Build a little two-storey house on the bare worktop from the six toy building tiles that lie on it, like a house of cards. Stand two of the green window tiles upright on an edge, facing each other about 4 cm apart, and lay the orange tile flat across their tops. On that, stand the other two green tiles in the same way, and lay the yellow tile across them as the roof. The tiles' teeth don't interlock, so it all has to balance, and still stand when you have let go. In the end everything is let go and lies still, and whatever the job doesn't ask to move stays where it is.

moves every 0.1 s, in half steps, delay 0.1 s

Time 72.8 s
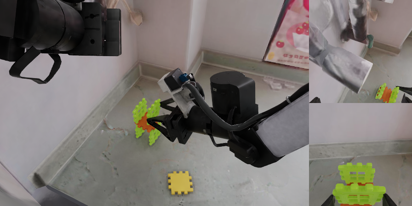C544 R499596342419533548550497586054 L471547339504554584600500495092

R503524492496500494500
R503518492
R503514492
R503512494
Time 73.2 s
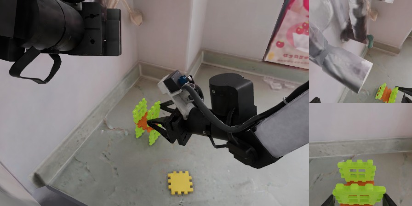C544 R499598342419534548550497587054 L471547339504554584600500495092

R502510496
R502506498
R502504498
R500502500
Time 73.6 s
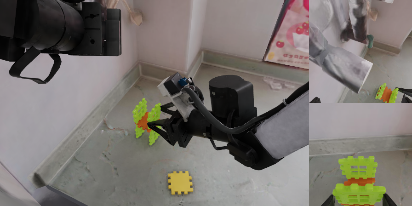C544 R499599341420536548550498587054 L471547339504554584600500495092

R500500500
hold
hold
R500500500500500502516
R500500500500500502516
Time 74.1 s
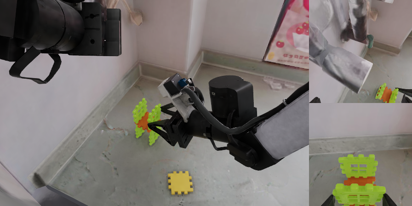C544 R499599341420536548550497587057 L471547339504554584600500495092

R500500500500500502509
hold
hold
hold
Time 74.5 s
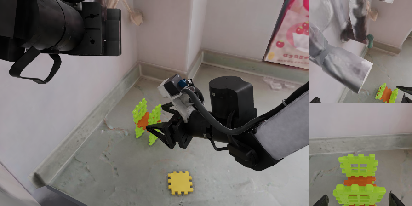C544 R499599341420535548550497587069 L471547339504554584600500495092

hold
hold
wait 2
R510488495502500502500
R519478492504500504500
